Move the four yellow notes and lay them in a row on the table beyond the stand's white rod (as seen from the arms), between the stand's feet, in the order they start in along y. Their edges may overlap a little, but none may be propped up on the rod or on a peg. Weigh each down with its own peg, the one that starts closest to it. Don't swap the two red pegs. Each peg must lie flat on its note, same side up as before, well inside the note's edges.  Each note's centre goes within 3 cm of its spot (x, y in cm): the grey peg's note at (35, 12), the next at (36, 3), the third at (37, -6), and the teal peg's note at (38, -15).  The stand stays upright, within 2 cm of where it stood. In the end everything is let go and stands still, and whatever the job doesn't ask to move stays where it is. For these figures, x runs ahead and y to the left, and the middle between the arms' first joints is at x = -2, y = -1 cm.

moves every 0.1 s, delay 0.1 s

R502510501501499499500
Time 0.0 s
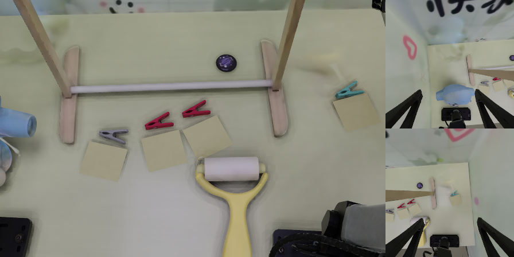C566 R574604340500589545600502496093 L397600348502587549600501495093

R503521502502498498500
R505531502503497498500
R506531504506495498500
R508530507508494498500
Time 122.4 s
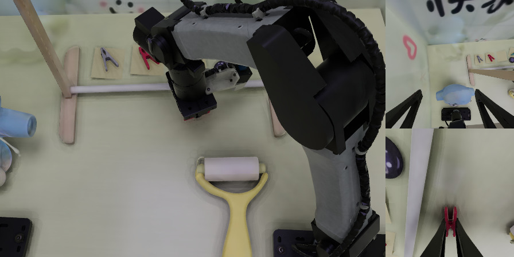C566 R502678339510599502536499407017 L397601348502587549600501495093

R500482500500500500494
R500467504500493500494
R498452509500487500504
R496447519501481501500
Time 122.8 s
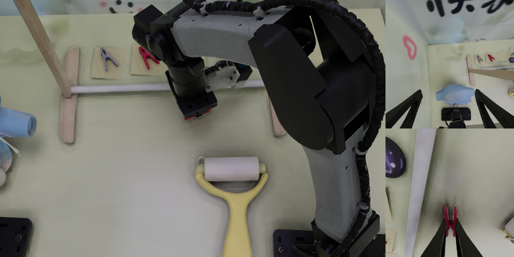C566 R502675339511599501539497408017 L397601348502587549600501495093

R498447525501479501500
R502460532500478500500
R504474536499478498500
R503490536497477496500
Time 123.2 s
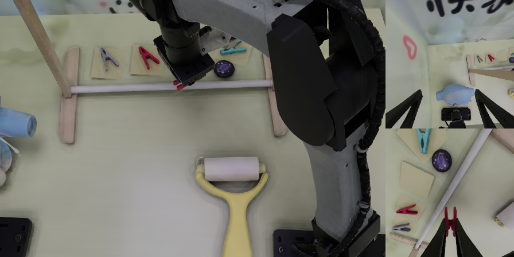C566 R499660350506600507555503417017 L397601348502587549600501495093

R502498535496477496500
R501501535497477497500
R500502537498477499500
R500510532499479499500
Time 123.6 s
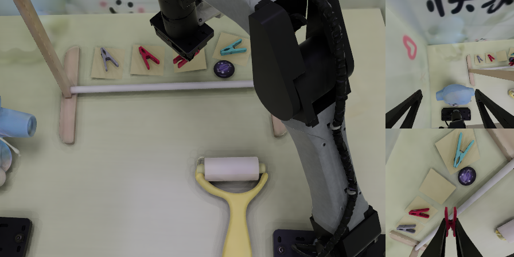C566 R498661363507599507571499430017 L397601348502587549600501495093

R500517526499481499500
R499519518499484500500
R497512515500489501500
R496508513502493502500
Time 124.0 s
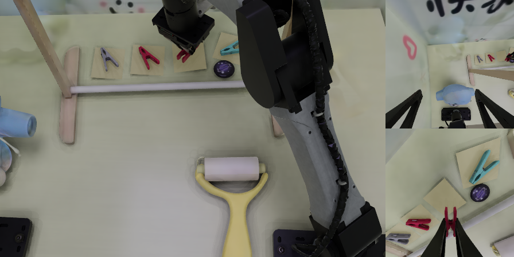C566 R498668369509599505582495443017 L397601348502587549600501495093

R495506511503496503500
R496507508503498503500
R498510506502500502500
R499509504
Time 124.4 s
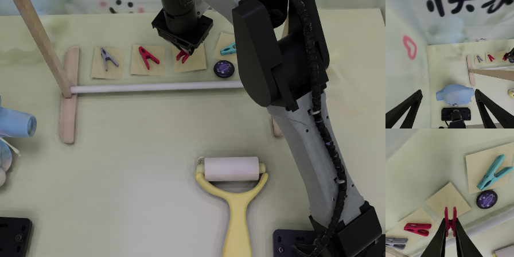C566 R498671371508599506585496447017 L397601348502587549600501495093

R498508505
R498509505
R498510504
R499509504
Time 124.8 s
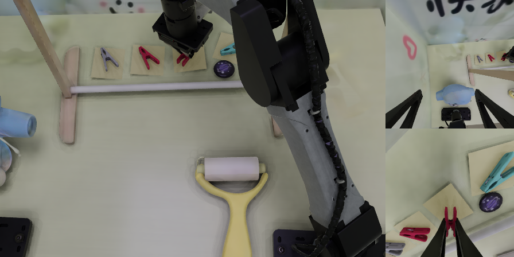C566 R498674371508599507585497447017 L397601348502587549600501495093

R499507504
R499504504
R499502503
R499502503
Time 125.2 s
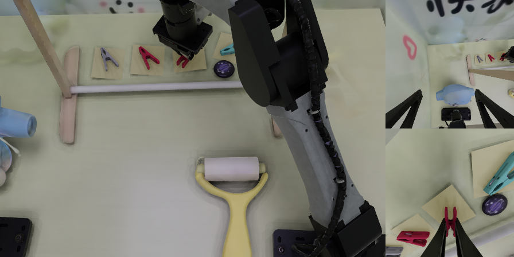C566 R497675371508599507585497447017 L397601348502587549600501495093

R500502503
R500501503
R500501502
hold
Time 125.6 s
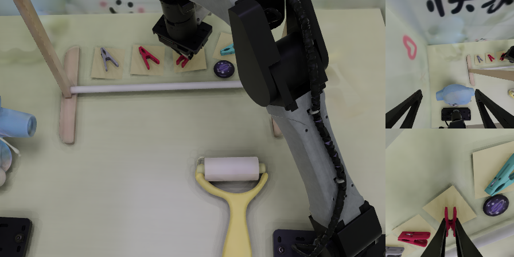C566 R497675372507599507585498447017 L397601348502587549600501495093

hold
hold
hold
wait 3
R499500499500500501530
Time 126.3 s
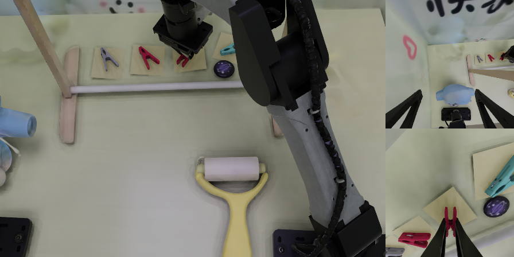C566 R497676372507599508585498447017 L397601348502587549600501495093

R500500500500500501530
R500499500500500501517
R499497501
R499497501
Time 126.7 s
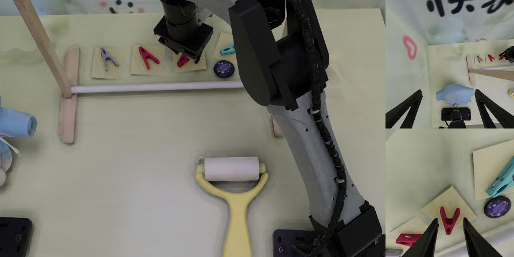C566 R498676372507600507585498447045 L397601348502587549600501495093

R499497501
R499490501
R499483501
R499470501502498499500
R500459501504497498500
R502450497509493495500
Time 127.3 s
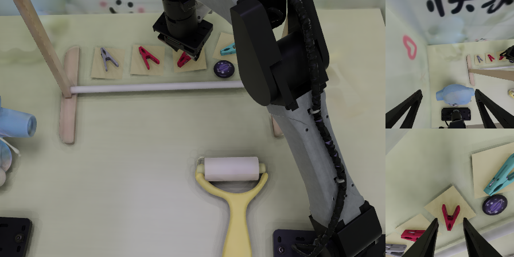C566 R497673372506600507585499447045 L397601348502587549600501495093

R506442493513490491500
R508434486517487491500
R506431481519486491500
R499444474517485492500
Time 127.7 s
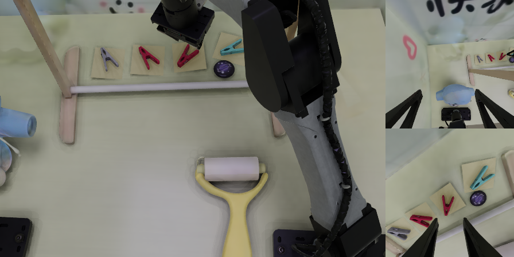C566 R499661370511598516589498454045 L397601348502587549600501495093

R491459475516486494500
R487473476513488495500
R489482479509490497500
R492484484508493499500
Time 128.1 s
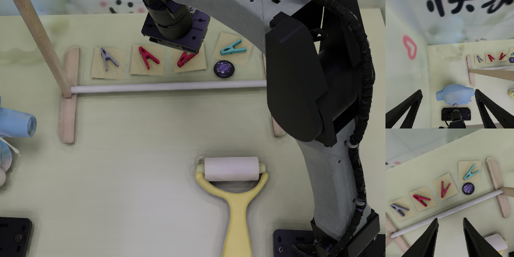C566 R497652359513595528594496467045 L397601348502587549600501495093

R495483487507495500500
R496482490506496501500
R495482492506496502500
R496484492505497501500
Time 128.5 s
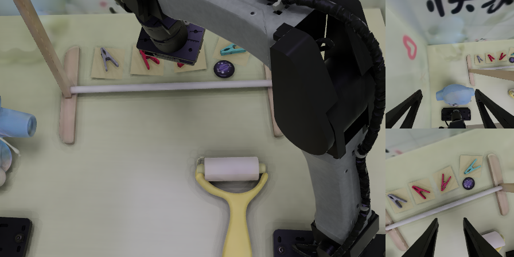C566 R495651354513595530596496471045 L397601348502587549600501495093

R496485492505497501500
R496485492505497501500
R497486491505497501500
R497485494505498502500
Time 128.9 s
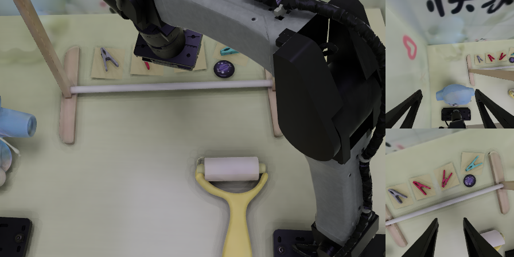C566 R494651351512595530596496474045 L397601348502587549600501495093

R498484497505498502500
R498484500505499502500
R498485500505499501500
R499485500505499501500
